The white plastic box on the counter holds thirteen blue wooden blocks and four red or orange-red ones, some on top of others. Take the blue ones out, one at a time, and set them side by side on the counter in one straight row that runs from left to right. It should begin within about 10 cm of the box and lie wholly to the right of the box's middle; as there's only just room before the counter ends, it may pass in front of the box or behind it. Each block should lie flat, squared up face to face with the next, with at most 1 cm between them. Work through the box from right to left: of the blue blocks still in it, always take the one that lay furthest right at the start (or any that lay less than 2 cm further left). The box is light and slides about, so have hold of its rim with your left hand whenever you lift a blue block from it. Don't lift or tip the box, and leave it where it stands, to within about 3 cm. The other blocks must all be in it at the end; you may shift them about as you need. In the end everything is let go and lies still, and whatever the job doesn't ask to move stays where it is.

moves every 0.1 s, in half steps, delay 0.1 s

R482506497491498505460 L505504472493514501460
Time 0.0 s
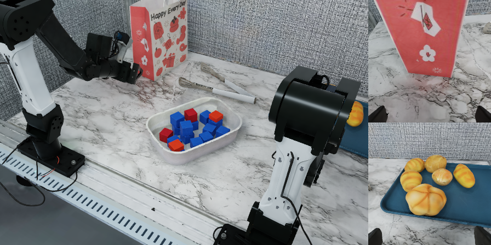C540 R586637413540525588591501459095 L454644495541544580588505453095

R465510493484494509460 L509508443484526503460
R453500490479492510470 L513500416483542504460
R450494490481492508490 L515490403483552504468
R450498490477492509495 L517492399482560507478
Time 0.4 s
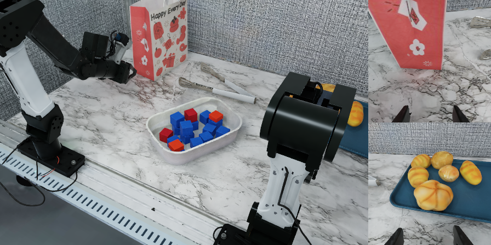C540 R580635413535531589593501463047 L455642487551547572581502441031

R454500492474492509500 L520500397479564510493
R454496492474490509500 L523506394478568511500
R453494490472490508500 L527504396479570512500
R448496489471488509500 L532490402483570511500
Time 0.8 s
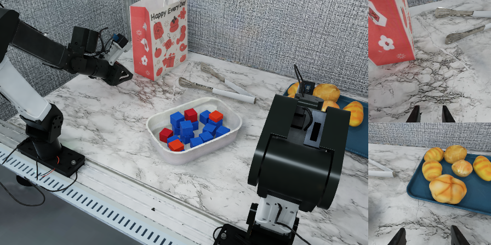C540 R571632412527540587595501470047 L457641475566555551561500421024

R446494488470486507500 L535480402486570512500
R443492488467486507500 L541474400491572511500
R437490488465484506500 L547472397493574511500
R432488487461482504500 L548476402496566508500
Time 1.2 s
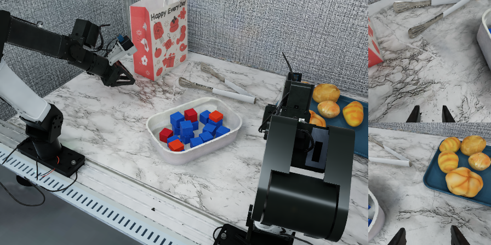C540 R561629413517553583598501479047 L462637464575561526534499406024

R429488484459480504500 L546480412497556505500
R425486482457478502500 L528490437495536504500
R421490481452476502500 L513492460494520502500
R414496479448474500500 L506492479494510500500
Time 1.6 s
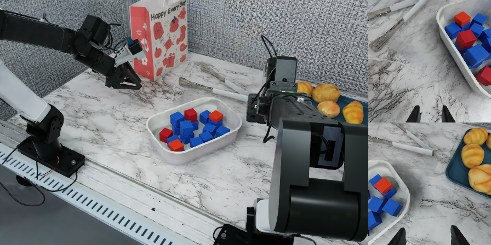C540 R548624413504566575600500494047 L468636455577563511514500401024

R407498477443474498500 L506490485496508498500
R398496479444472495500 L505488488497508497500
R392494481442472494500 L507486489497508497500
R390492488447474490500 L506488492497506497500
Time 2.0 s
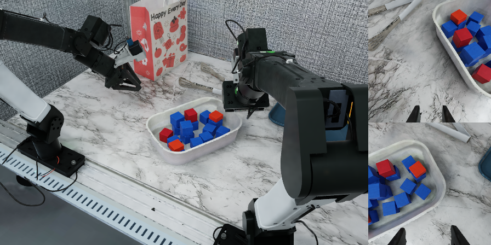C540 R530622415492583556599500514047 L468636454577564509512499401024

R390492491451476489500 L505492493
R409494491463482490500 L502498493
R430496491471490491500 L500502497
R467500486481498493500
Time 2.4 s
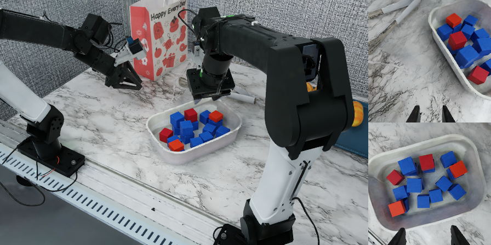C540 R511620417488592538596500529047 L468635453578563506510498401024

R493500485486502493500
R510500487490504495500
R509498492495504497500
R507496496
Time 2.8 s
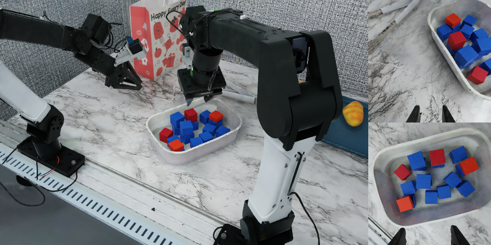C540 R509620416489594534595500530047 L468635453578563506510498401024

R506496498
R504496499
hold
hold
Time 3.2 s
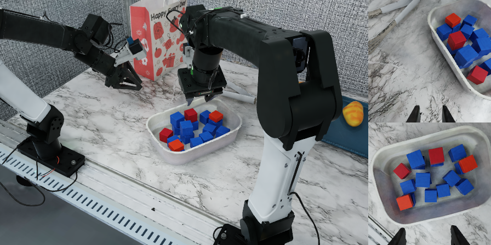C540 R509619416490594533596500529047 L468635453578563506510498401024

hold
hold
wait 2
R505514506498490501493 L505502475503514500500
R510526512497480500493 L511504448503526500500
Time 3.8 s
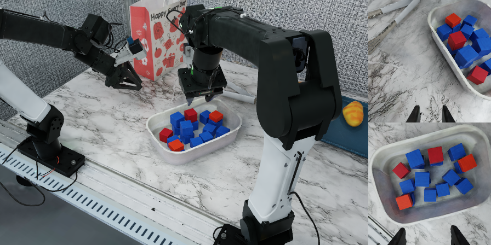C540 R510620416491594533596500528043 L468635453578563506509498400024

R521544519494464500500 L520504415507552499500
R525560521492448496500 L523506391510570499500
R530566519488434495500 L522504384516584497500
R531564521488426495500 L522502387517590496500
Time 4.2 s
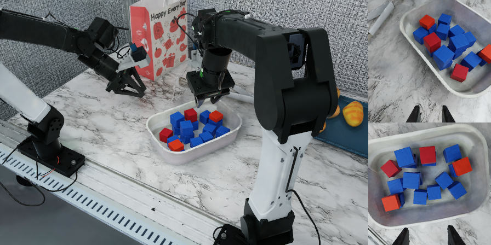C540 R517626420489596527591499542040 L473635440576563486480504402024

R531552524490422495500 L522500393518592490500
R530538529493420495500 L519500392518594487500
R530522532497426497500 L521502388520594483500
R530516532497430497500 L523500388519594479500
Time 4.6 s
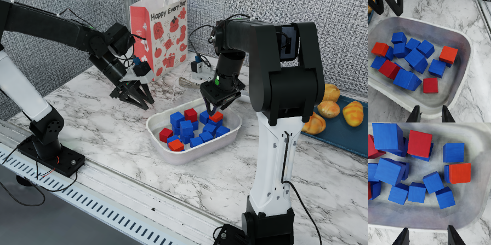C540 R524635426487598517574498568040 L480636426566563459438516423024

R525514523497446500500 L518510401513578481500
R520514517498456501500 L513520416508560485500
R506524500497470503500 L500532445502534493500
R495530494497478505500 L494536468499518496500
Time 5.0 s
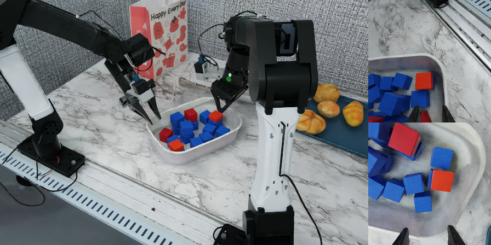C540 R530637431486598515559496580040 L485638413554562443417527451024

R488532486497486505500 L487540482496508501500
R489538483494490505500 L483540483494504505500
R489532483494492505500 L484526485493502504500
R488520489495492507500 L486516486493502504500
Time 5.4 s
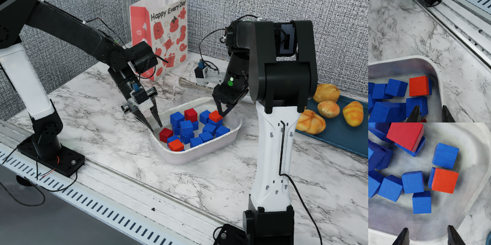C540 R530640430486598514557496582040 L485643413553562442416528453024

R488516489495492507500 L486512486491502505500
R488514486495492507500 L484510485492502506500
R488514486495494507500 L484510485491502508500
R488514486495494507500 L484510485492502506500
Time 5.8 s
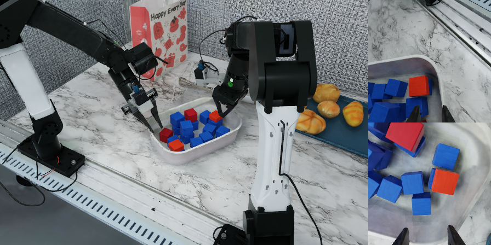C540 R530640430486598514556497583040 L485643413554561442416529453024

R490512488495494504500 L484510485492502506500
R494508492 L487508488492502506500
R496504495 L491504492495500504500
R497504497 L495500494
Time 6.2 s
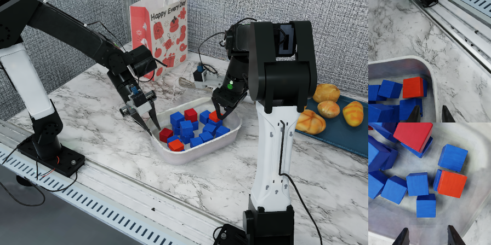C540 R529641429483598512554499584040 L483644411552561440416526453024

L497500497
hold
L501496502
hold
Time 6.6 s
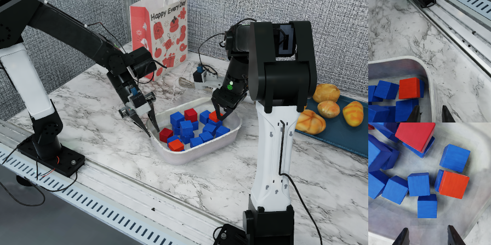C540 R529642429483598512554499584040 L483644411551561440415525453024

hold
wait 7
L503512503
L504520505
L504526505
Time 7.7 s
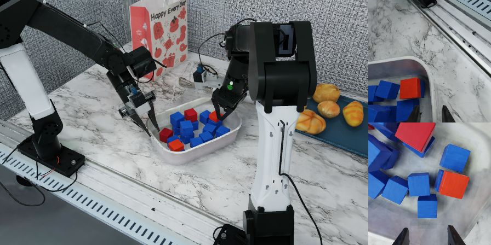C540 R529642429483598512554499584040 L483644411552561440416526453024

L504532505
L505532506502498499500
L505530506
L505528506500498500500
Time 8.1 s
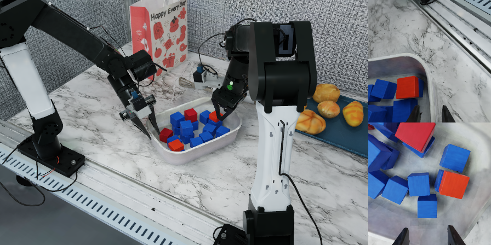C540 R529642429483598512554499584040 L483648411552561440416526453024

L507528505
L505524506
L504518505
L503514503
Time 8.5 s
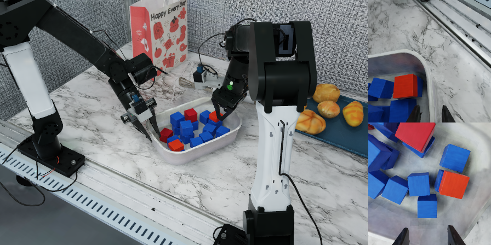C540 R529642429483598512554499584040 L484650411553560440416526452024

L501512502
L500512503
L498512501
L498512501
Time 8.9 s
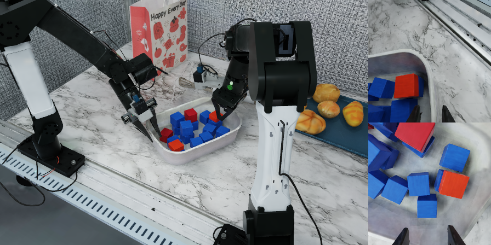C540 R529642429484598512554499584040 L484650411553560440416526452024

L498508501
hold
hold
hold
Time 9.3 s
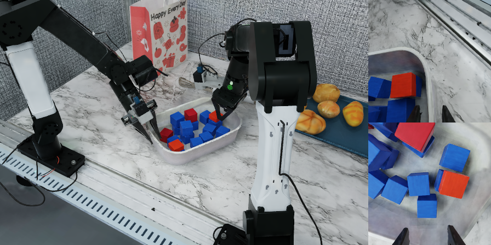C540 R529642429484598512554499584040 L484651411552561440416525452024

L500500500500502500481
L500500500501502502481
L500500500500502500492
hold
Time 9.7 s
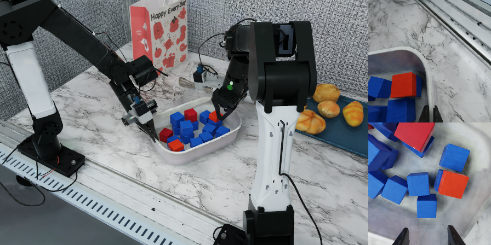C540 R529642429484598512554499584040 L484651411552560440416525452006

hold
hold
L500500500501502502506
hold
hold
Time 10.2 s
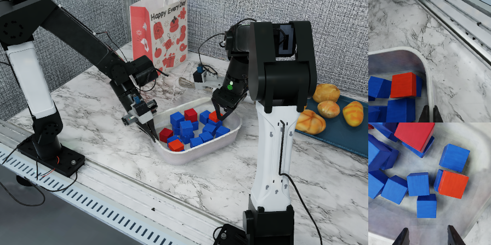C540 R529642429484598512554499584040 L484651411552561439416524452006

hold
hold
R498524501501502502500
R498550504504502502500
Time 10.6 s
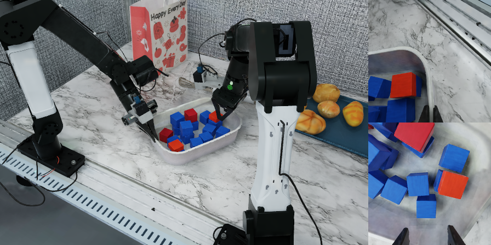C540 R529642429484598512554499584040 L484651411551561439415524453006

R498570501
R497572505503502500500
R496550514506502500500
R497530518507502502500
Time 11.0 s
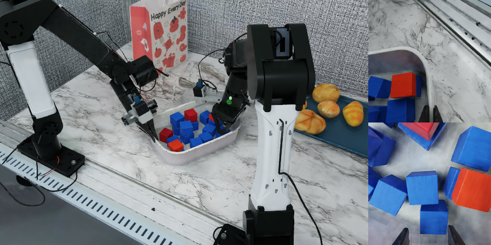C540 R529654426484598509554501584040 L484651411551561439415524453006

R496520517507502502500
R496522508
R497518505
R497512505
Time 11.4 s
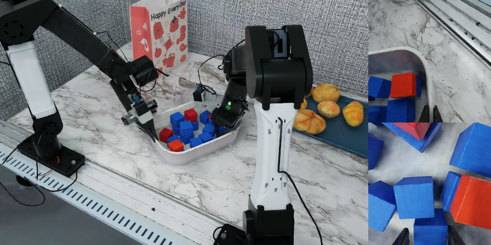C540 R529657428484598511554499584040 L484651411551561439415524453006

R497510503
R498506501
R497504500
R497504497
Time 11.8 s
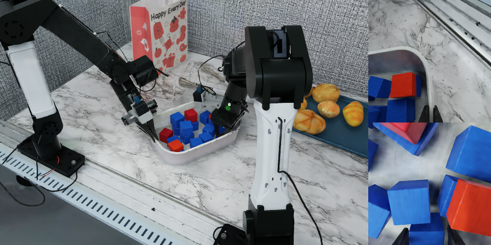C540 R529658429484598512554498584040 L484651411551561439415524453006

R497504497
R497504497
R497504497
R497504497
R500504497
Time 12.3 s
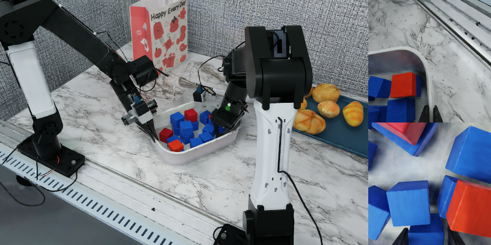C540 R529658429483598513555498584040 L484651411551561439415524453006

R500502497
hold
hold
R502500499500500500476
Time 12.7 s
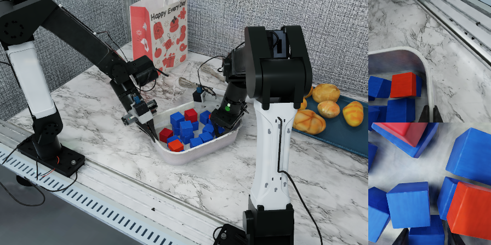C540 R529658429483598513555498584040 L484651411551561439415524453006

R502500499499500498476
R500498500500500500486
R500498500500500500486
R501498502500500500486
R502488496497500500490
R501480492494500500490
R500460487494500500490
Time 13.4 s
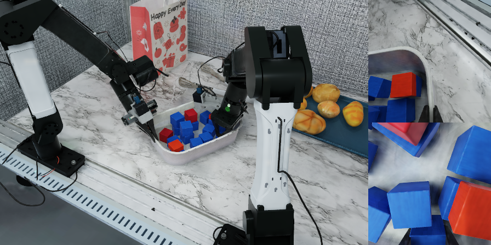C540 R529658428483598512555499584030 L484651411551561439415524453006

R500440487
R500410497
R499380508508500501490
R482372479514498501490
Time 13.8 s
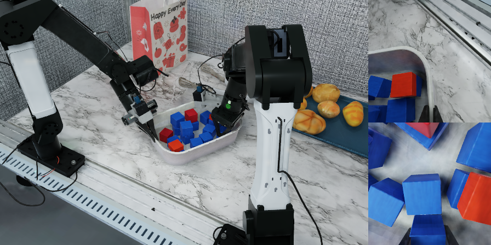C540 R529653426483598506555504584030 L484651411551561439415524453006

R465378438516496500490
R447414382511492501490
R438450353506492500490
R441482350504494499490
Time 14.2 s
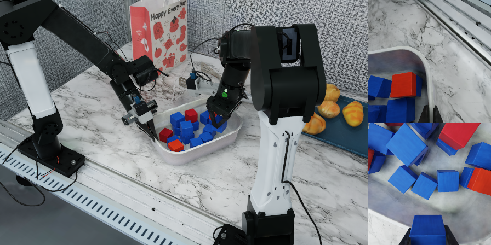C540 R521640411482598509550501587030 L484651411551561439415524453006

R444492369508498501490
R455504407511500501490
R465514438513504502490
R480520480514508504490
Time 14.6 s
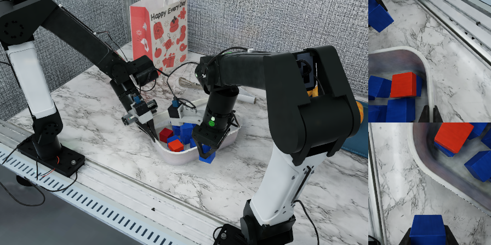C540 R513643388483599505545503589030 L484651411551561439415524453006

R491524505514508504490
R495516522514506504490
R494510524514504504490
R494502524514502504490
